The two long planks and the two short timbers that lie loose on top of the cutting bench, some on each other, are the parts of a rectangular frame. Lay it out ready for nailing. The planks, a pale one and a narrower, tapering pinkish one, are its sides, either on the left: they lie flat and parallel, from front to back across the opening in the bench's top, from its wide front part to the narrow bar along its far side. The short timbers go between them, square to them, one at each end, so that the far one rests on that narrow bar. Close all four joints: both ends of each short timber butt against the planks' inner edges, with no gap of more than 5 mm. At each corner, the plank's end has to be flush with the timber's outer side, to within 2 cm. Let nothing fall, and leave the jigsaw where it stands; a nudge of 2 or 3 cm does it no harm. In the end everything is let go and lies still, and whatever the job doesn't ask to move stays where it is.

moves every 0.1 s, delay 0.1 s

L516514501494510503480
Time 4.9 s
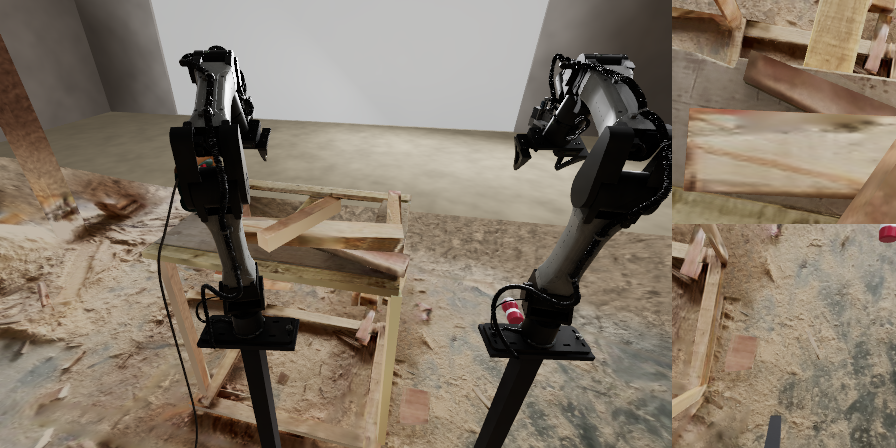C530 R619577448506591541600496495094 L444577460500586550600502496094

L532528502487519506480
L545542503481527508489
L546550501477530510500
L543551497477530512500
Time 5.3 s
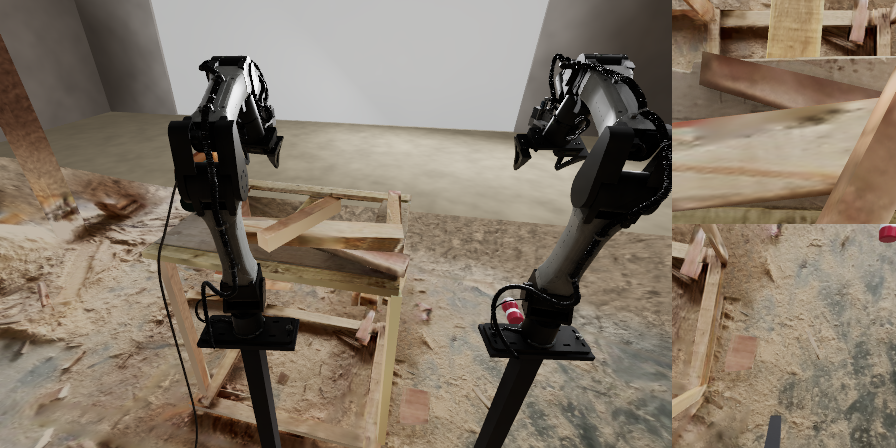C530 R619577448506591541600496495094 L458587462507592538596505472075

L542548495477530512500
L537546493480526511500
L532546493482523510500
L522541492487515508500
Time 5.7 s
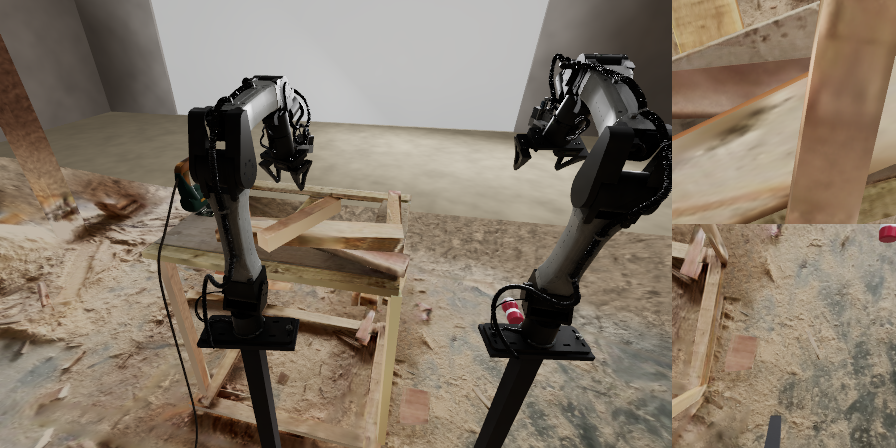C530 R619577448506591541600496495094 L473602461506598517583505445075

L516537494492509505500
L509527497496504503500
L506519500498502502500
L503511501
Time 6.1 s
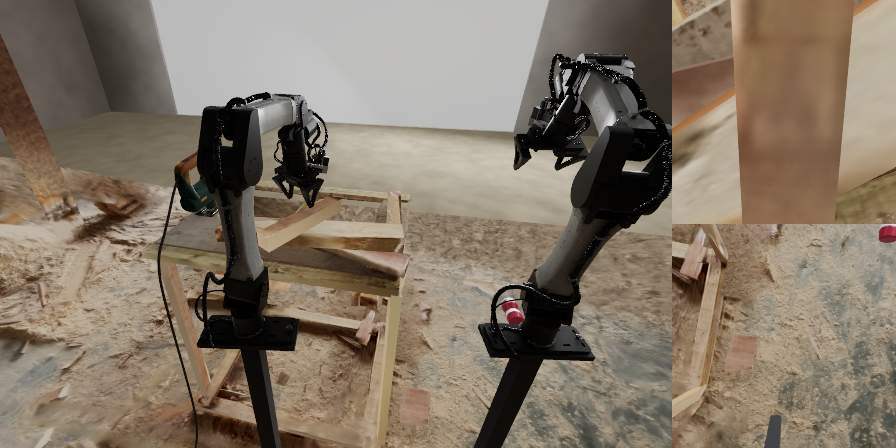C530 R619577448506591541600496495094 L477611459504599511579504438075

L502509499
L500508497498501502500
L500507496497501502500
L499507496497500502500
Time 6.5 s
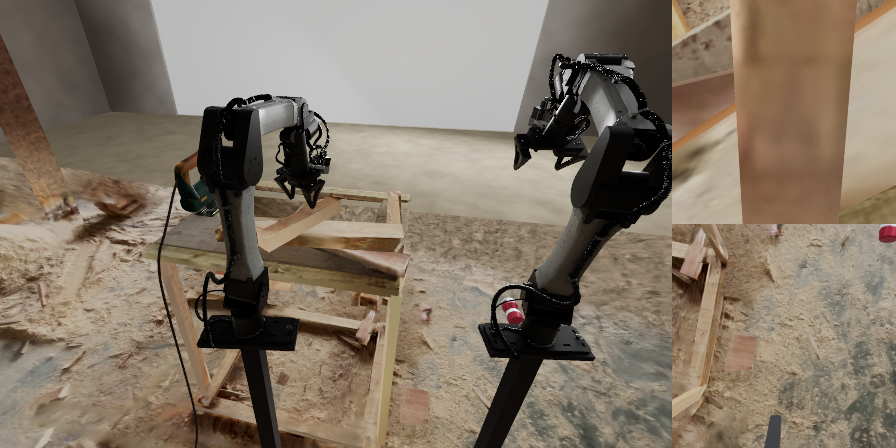C530 R619577448506591541600496495094 L477611460504599513578505438075

L499506496497500502500
L499506496497500502500
L499504496
L499502497
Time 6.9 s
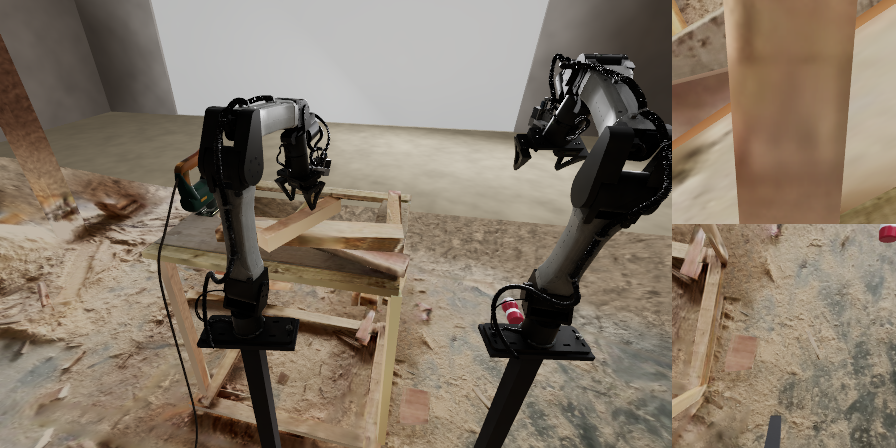C530 R619577448506591541600496495094 L477613459503599511578505437075

L499501498
hold
L500502499494500502500
L500505499488500503500
L499512499488500503500
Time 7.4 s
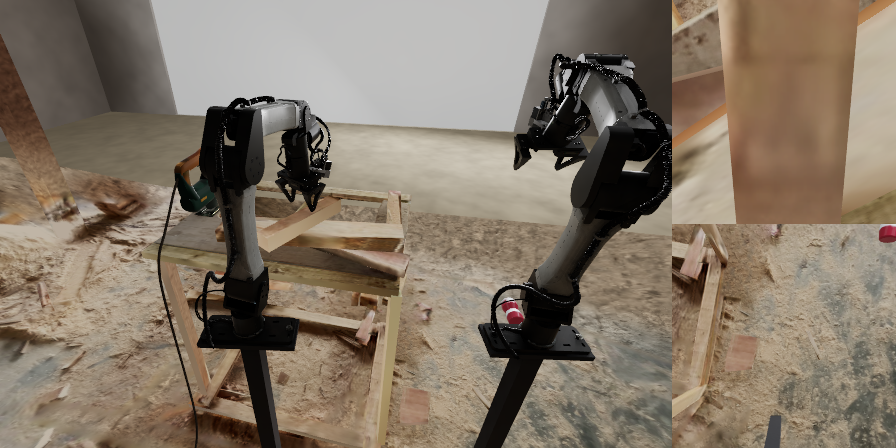C530 R619577448506591541600496495094 L477615459501600506578503437075

L499515498493500501500
L498513495497500500500
L498513496
L500507501
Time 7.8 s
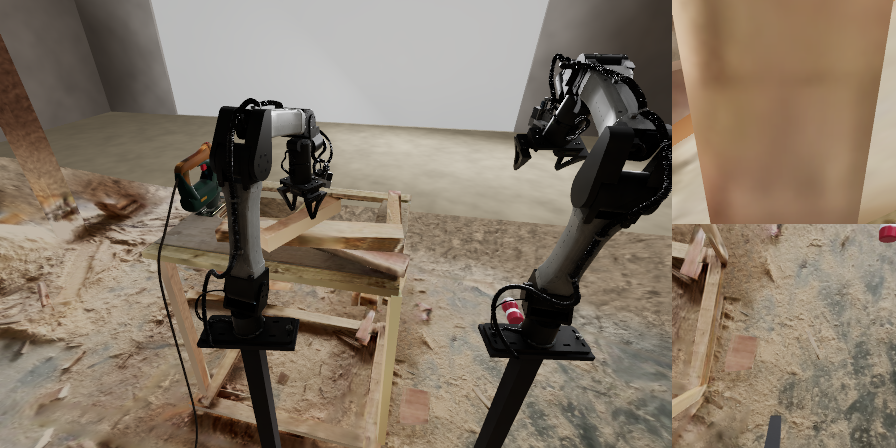C530 R619577448506591541600496495094 L477621458498600497578500437075

L501501504
L501498504502500498500
L501497502
L500497501
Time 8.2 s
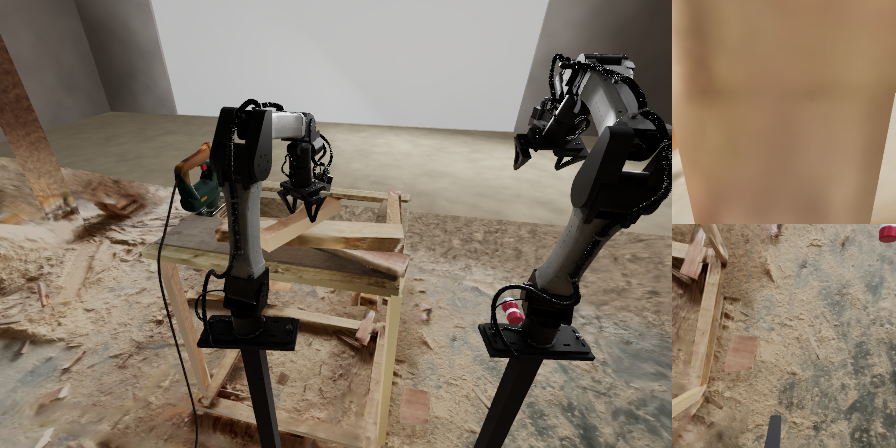C530 R619577448506591541600496495094 L477622458498600498578500437075

L500497501
L500497501
L501497501
L501497501
L501498501
L501498501
L501498501
L501498501
L501498501
L501498501
L500498501
L500498501
L500498501
L500498501
L500498501
L500498501
L500498501
L500498500
L500498501
L500498500
L500496500501500500484
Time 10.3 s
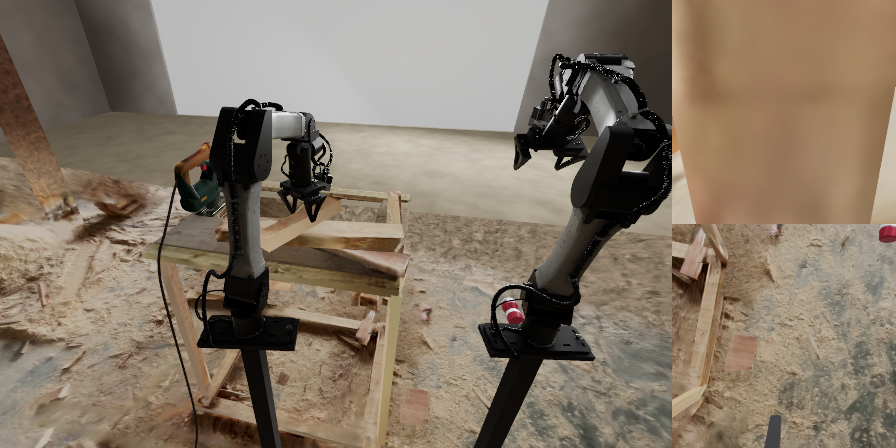C530 R619577448506591541600496495094 L477622458499600498577500437075

L500495500501500500484
L500496500501500500460
L500498499500500500460
L499500497499500501460
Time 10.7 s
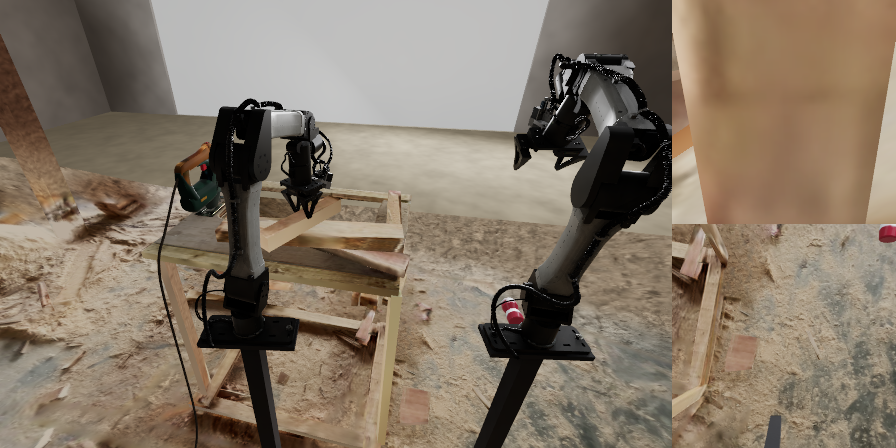C530 R619577448506591541600496495094 L477621459499600500577500437045

L499500498499500501460
L499500498499500501460
L496483499503502504490
L493466500507504507490
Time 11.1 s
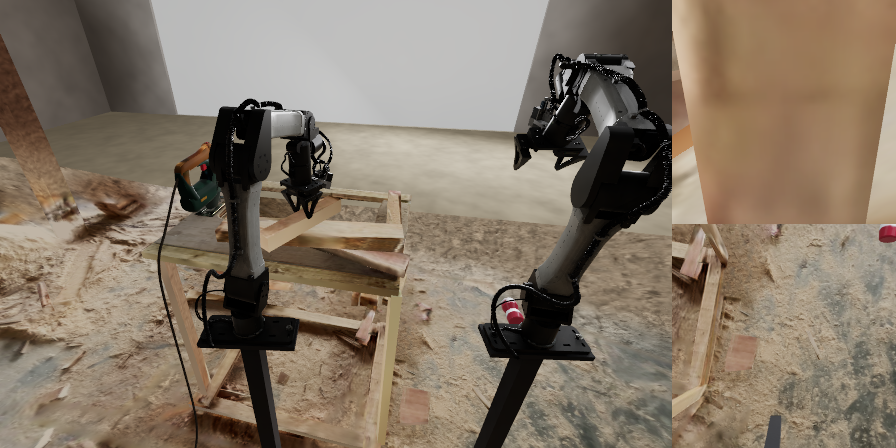C530 R619577448506591541600496495094 L477621459499600500577500437045

L493454512514509510490
L493450522519513512490
L496458532522518516490
L496467540523521519490
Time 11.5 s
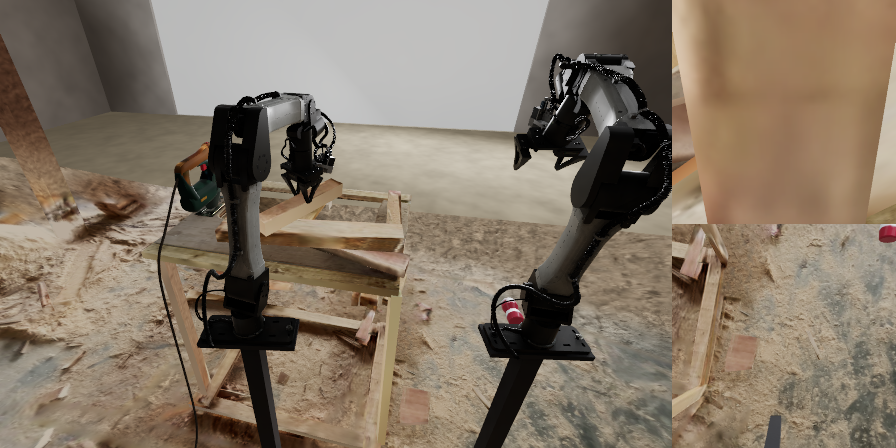C530 R619577448506591541600496495094 L477609465495599514572513432045

L498473550526523521490
L501475561529523521490
L504473573534523519490
L508469581538522517490
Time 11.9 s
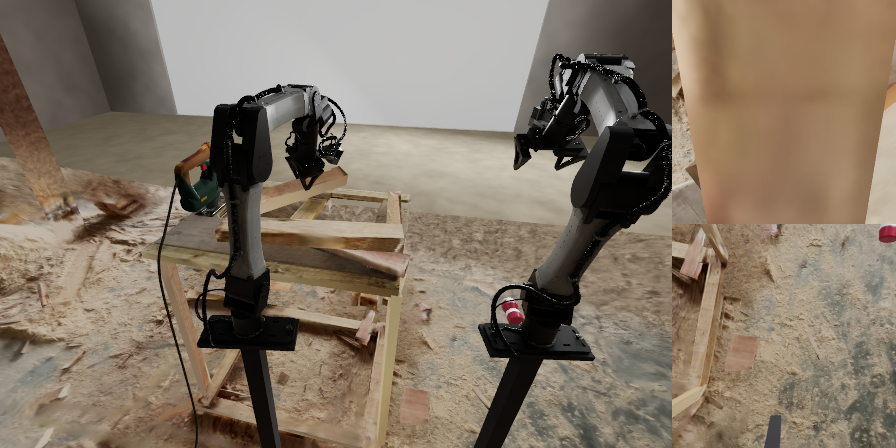C530 R619577448506591541600496495094 L476602477486591538548540422045

L509469585541521515490
L510470585542520514490
L507470583543519512490
L506461584546518510490
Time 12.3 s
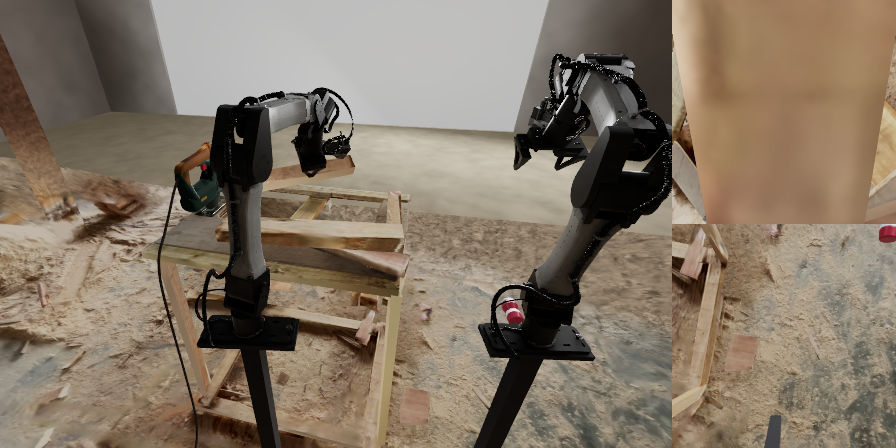C530 R619577448506591541600496495094 L480600497489576564523565427045

L503457585549517507490
L505453585550517505490
L509458584549517502490
L511465583547517501490
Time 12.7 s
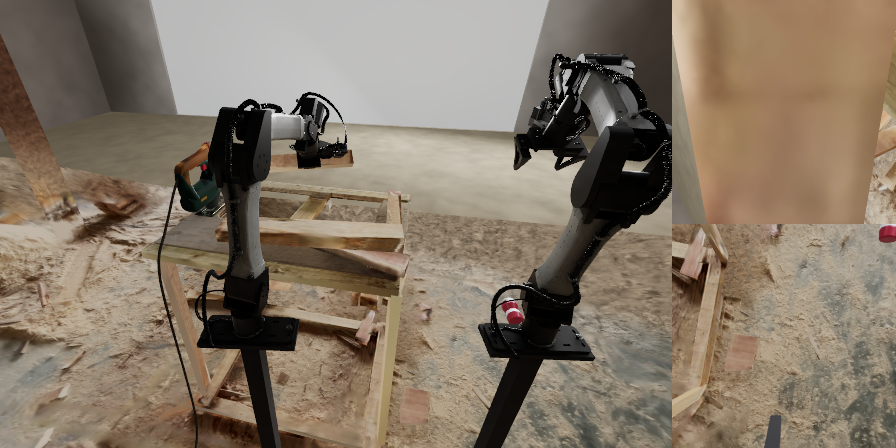C530 R619577448506591541600496495094 L478596518497552586506586449045

L511475580544516500490
L510480577543516500490
L508482572541514499490
L507478568540513497490
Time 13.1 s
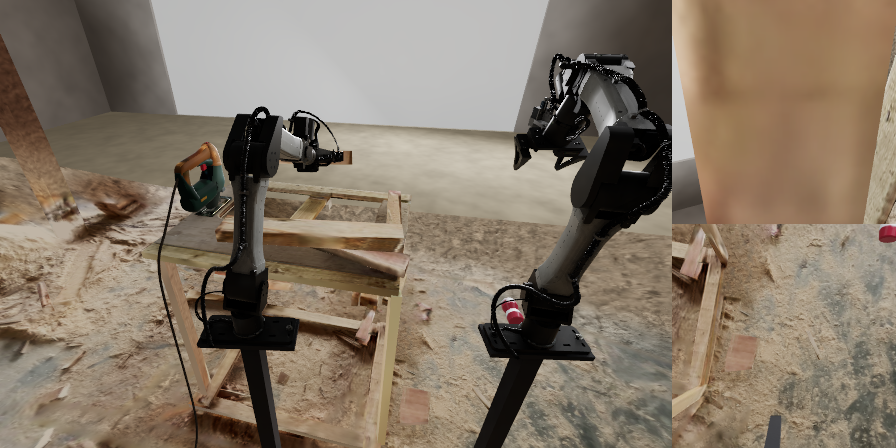C530 R619577448506591541600496495094 L479608540509534593498594466045

L507467561540510496490
L507458553540509495490
L506458540538506495490
L505464530534505496490
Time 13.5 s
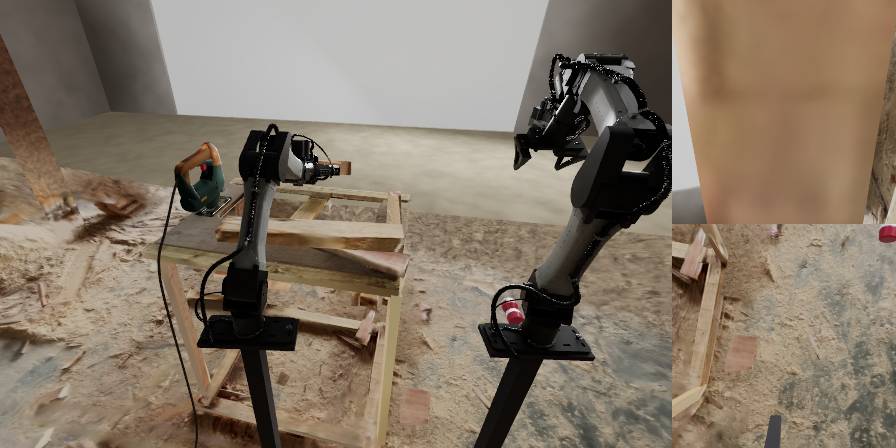C530 R619577448506591541600496495094 L479617556517521596497598479045

L504474519529503496490
L503481513525502496490
L503487509522501497490
L502491508520501497490
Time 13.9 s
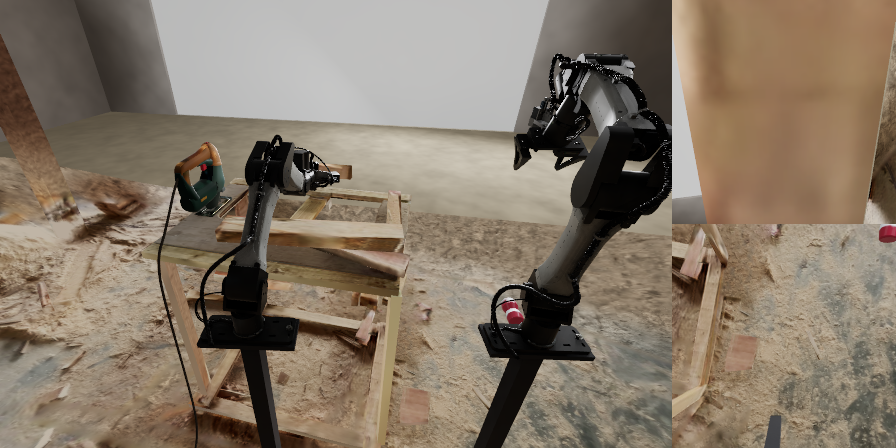C530 R619577448506591541600496495094 L480624559519516597497599485045

L501491507518501497490
L501490506516501497490
L501488506515500497490
L501487506514500497490
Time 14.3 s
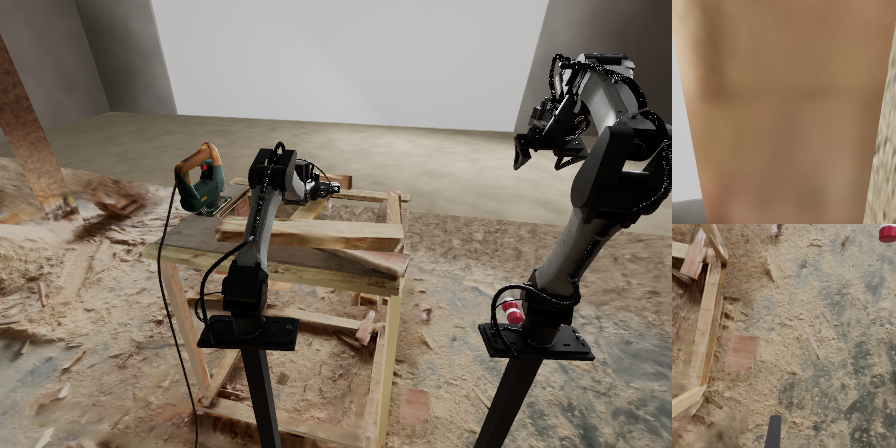C530 R619577448506591541600496495094 L480635559520519596497598481045

L500488505513500498490
L500490505512500498490
L500496504510500498490
L500503503508500499490
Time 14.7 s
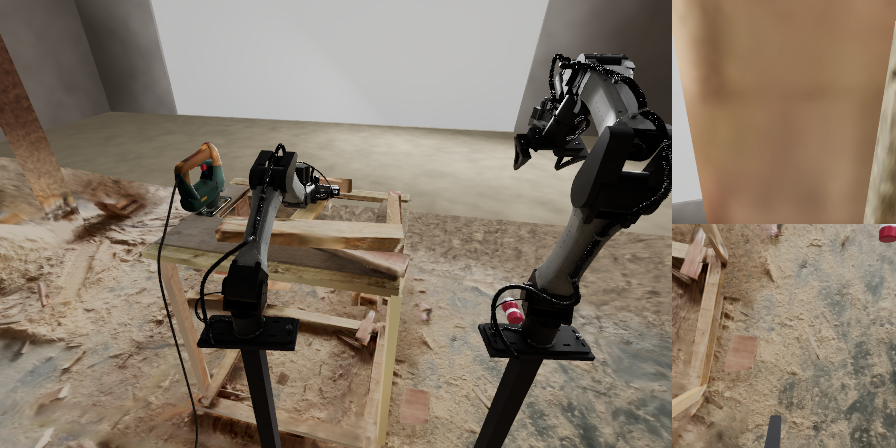C530 R619577448506591541600496495094 L480637559520519596497598481045

L500502503508500499490
L500502503508500499490
L500502503508500499490
L500502503508500499490
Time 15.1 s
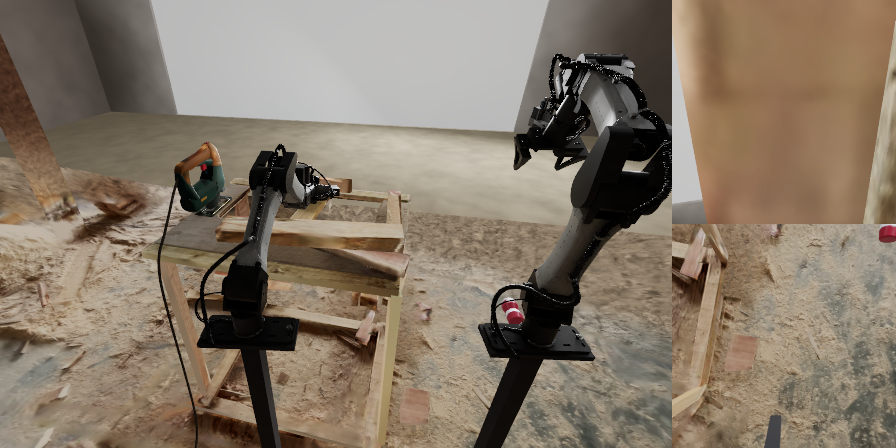C530 R619577448506591541600496495094 L480637559521519596497598482045

L500501503508499499490
L500501503507499499490
L500501502506499499490
L500500502505499499490
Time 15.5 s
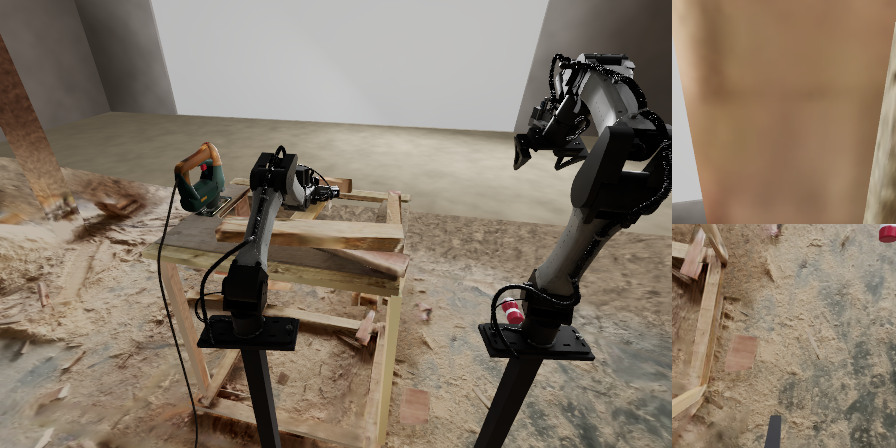C530 R619577448506591541600496495094 L480637559521516597498599485045

L500500502504499500490
hold
hold
hold
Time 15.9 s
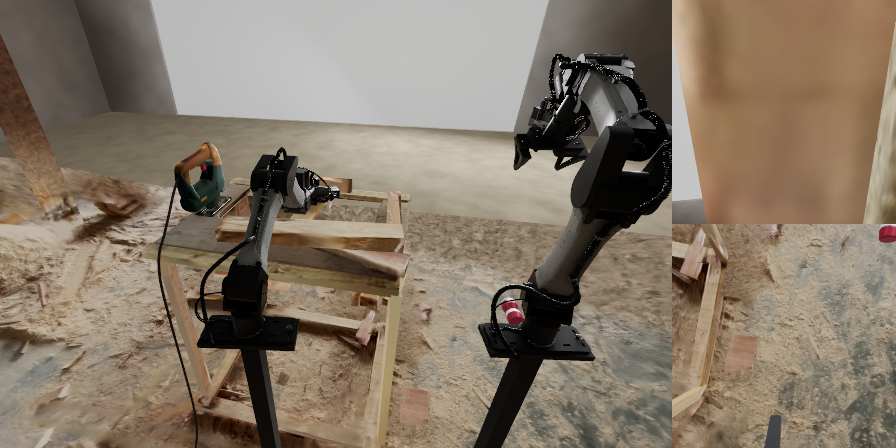C530 R619577448506591541600496495094 L480637560521512597498599488045

hold
hold
hold
hold
L499499500500499500518
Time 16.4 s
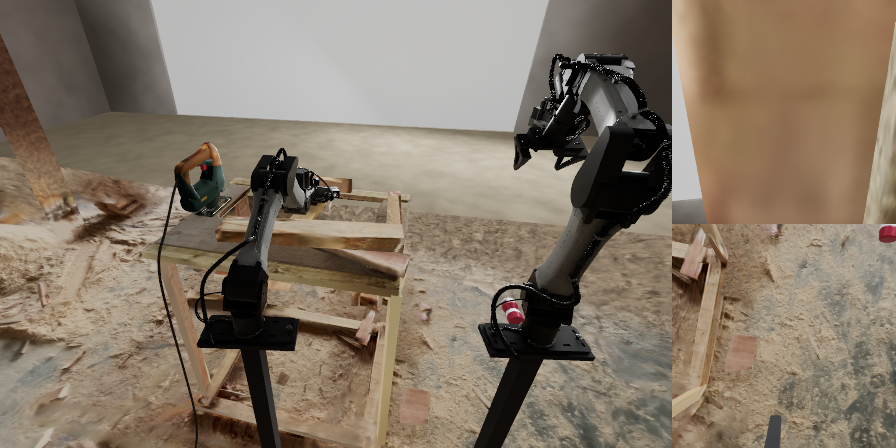C530 R619577448506591541600496495094 L480637560521512597498599488045

L499499499500500500518
L497509493494500501516
L497518486488500502500
L496520473478500503500
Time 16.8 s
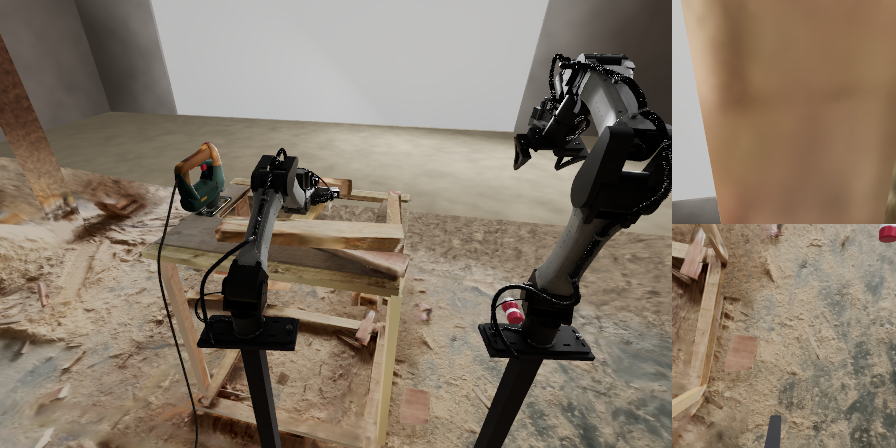C530 R619577448506591541600496495094 L480637560520513597496599488061

L494520461468500505500
L493495452463501505500
L493481446460501504500
L496470435460502501533
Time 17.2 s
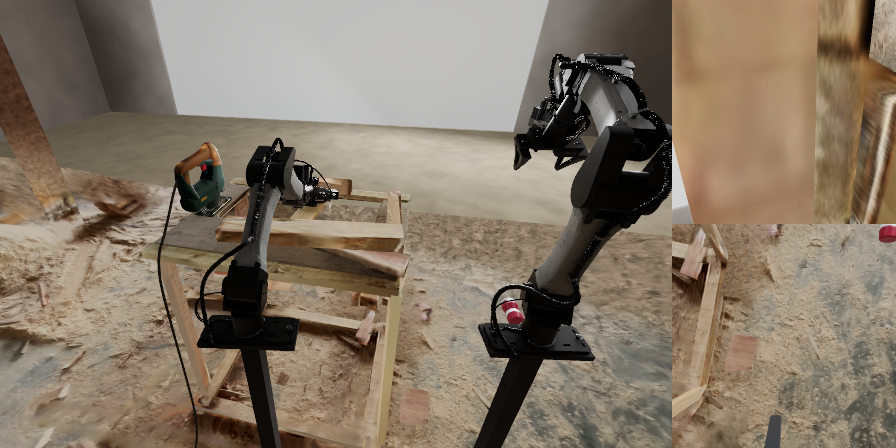C530 R619577448506591541600496495094 L478638551519538591491593463061

L499467424461502499533
L503476410460503496517
L507483399458503494500
L510488392458503491500
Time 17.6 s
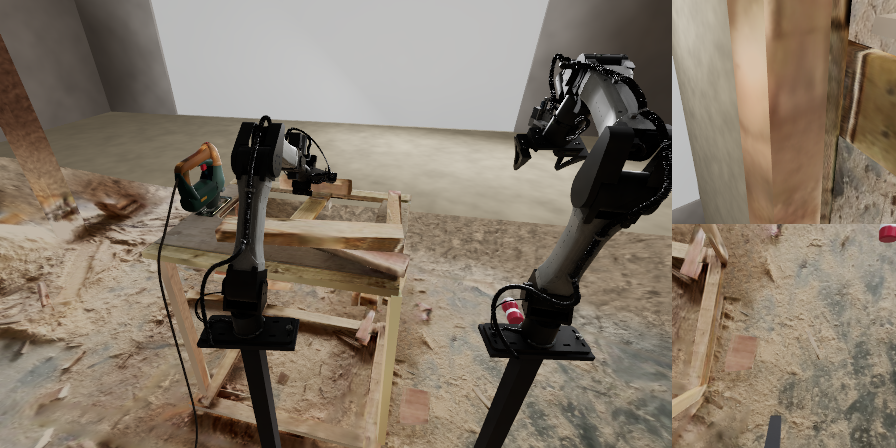C530 R619577448506591541600496495094 L477624536518558580488582444093

L514490388458504489500
L517493387459504488500
L517496386459504488500
L516499387460503488500
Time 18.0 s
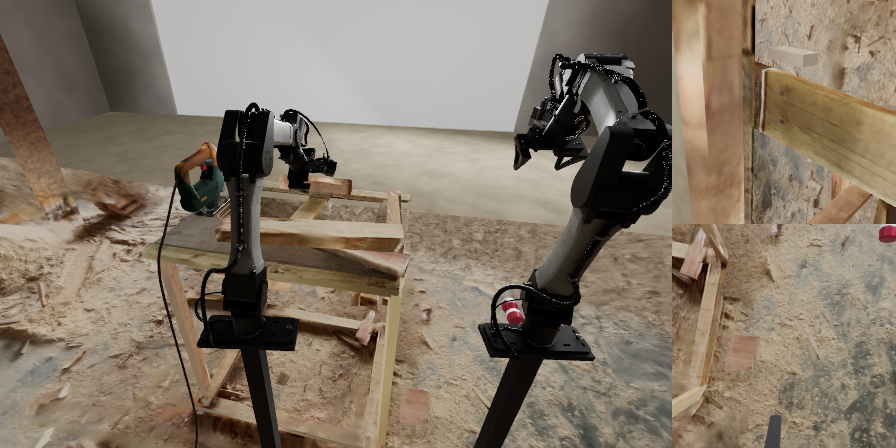C530 R619577448506591541600496495094 L478616512523576561490564424093

L514500386461503488500
L513502387462502489500
L512505387463502489500
L511509396466502490500
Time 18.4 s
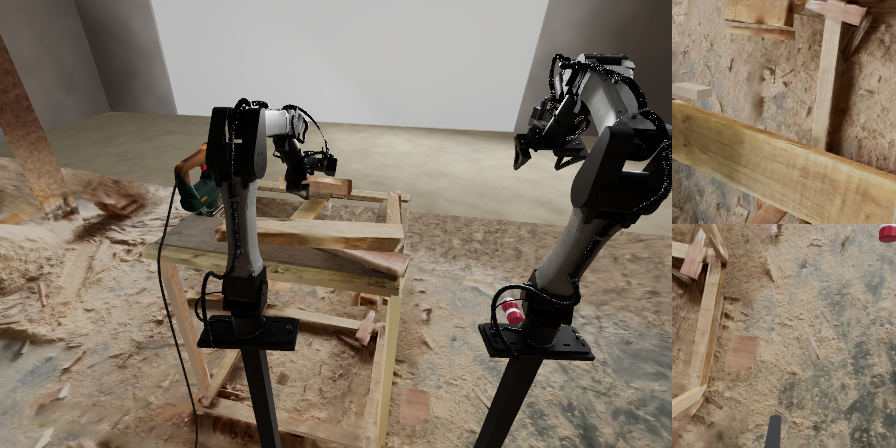C530 R619577448506591541600496495094 L481613484530588537490541409093

L510512404469501490500
L507517419474500492500
L505521430478499493500
L504518443482499494500
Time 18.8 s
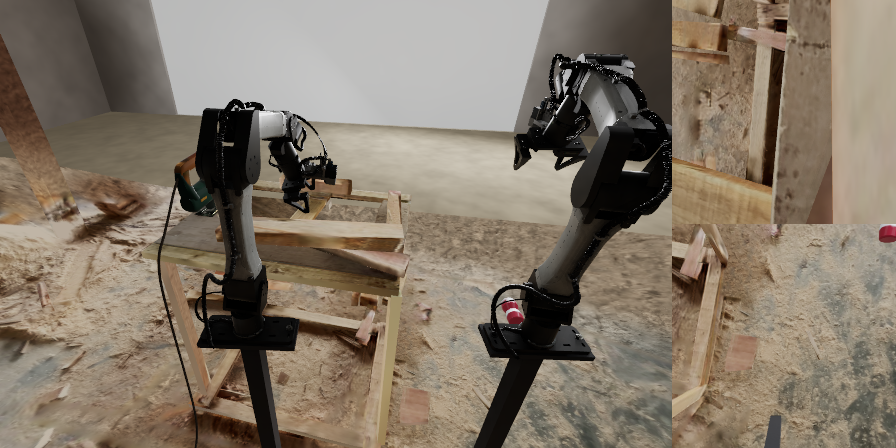C530 R619577448506591541600496495094 L482617467534591522489527404093

L505514452485498495500
L506506462488498495500
L506502465489498495500
L506500468489498495500
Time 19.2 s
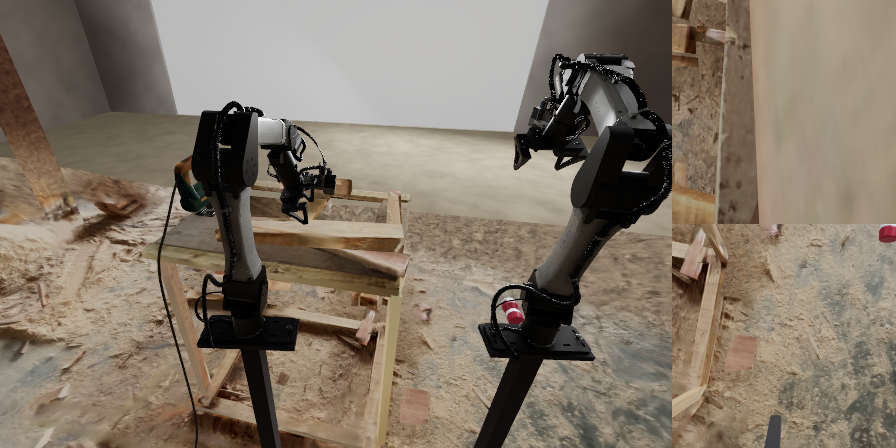C530 R619577448506591541600496495094 L482620463534592518489522403093

L506500468489498495500
L506500468490498495500
L505500468490498495500
L505499473491499495500
L503500480492499497500
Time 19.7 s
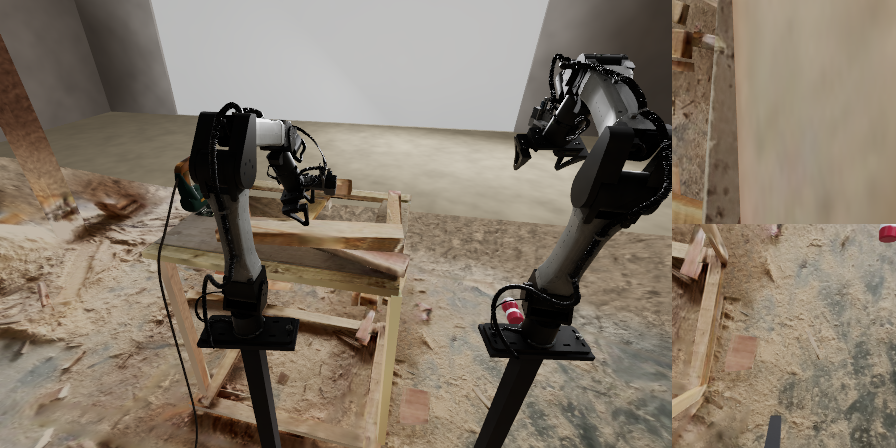C530 R619577448506591541600496495094 L483619459537592516491521403093

L501503485493500498500
L500504489495500500500
L499502494497500500500
L499500498
